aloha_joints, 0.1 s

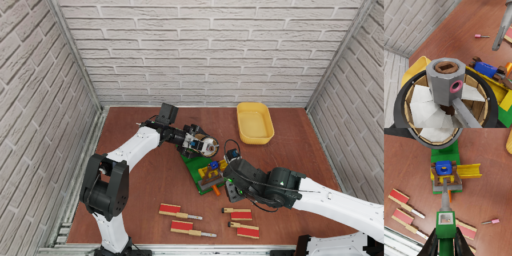R joints 63 72 67 -55 20 37, 194 -63 214, 51 25 -83, 36 -93 -6, 22. L joints -21 104 81 -31 53 92, 357 23 204, 4 -87 -49, -73 31 -61, 71. Camera -131 70 901, 63 0 -77, 0 -100 0
[-0.369, 1.807, 1.411, -0.540, 0.923, 1.609, 0.76, 1.093, 1.263, 1.161, -0.956, 0.354, 0.646, 0.23]

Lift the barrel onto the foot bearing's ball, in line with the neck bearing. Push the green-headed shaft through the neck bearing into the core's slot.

[-0.370, 1.828, 1.345, -0.438, 0.916, 1.599, 0.32, 1.093, 1.263, 1.161, -0.956, 0.354, 0.646, 0.00]
